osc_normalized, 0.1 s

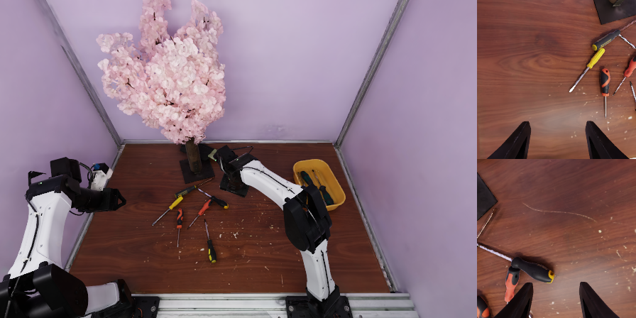R 384 -38 106, 32 6 -95, -30 -94 -16, 46. L 274 363 191, 42 -16 -89, -1 -98 18, 55. Camera -125 -54 860, 66 0 -75, 0 -100 0

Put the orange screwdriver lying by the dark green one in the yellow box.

[-0.046, 0.151, -0.040, 0.018, 0.003, -0.064, -0.06, 0.000, 0.000, 0.000, 0.000, 0.000, 0.000, -0.27]
